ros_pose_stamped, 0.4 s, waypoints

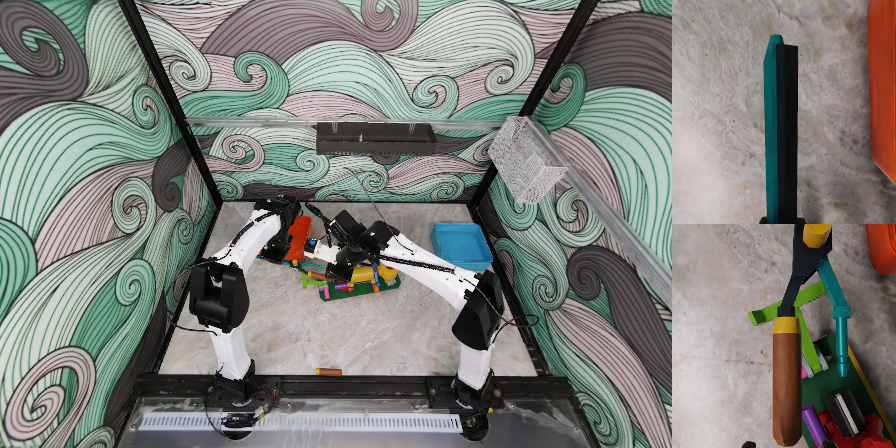R 275 71 191, 14 46 -88, 97 -26 2, 31. L 341 243 146, 6 20 -98, 97 -26 0, 12. Camera -135 54 887, 65 0 -76, 1 -100 1
right_pose: {position: {x: 0.2748, y: 0.0707, z: 0.1909}, orientation: {x: -0.766, y: -0.593, z: -0.201, w: 0.145}}
right_gripper: {position: 0.0309}
left_pose: {position: {x: 0.3409, y: 0.2432, z: 0.1463}, orientation: {x: -0.789, y: -0.605, z: -0.084, w: 0.064}}
left_gripper: {position: 0.0117}

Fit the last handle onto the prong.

right_pose: {position: {x: 0.2017, y: -0.0074, z: 0.1472}, orientation: {x: -0.740, y: -0.624, z: -0.195, w: 0.156}}
right_gripper: {position: 0.0312}
left_pose: {position: {x: 0.3417, y: 0.2430, z: 0.1464}, orientation: {x: -0.789, y: -0.605, z: -0.085, w: 0.062}}
left_gripper: {position: 0.0000}
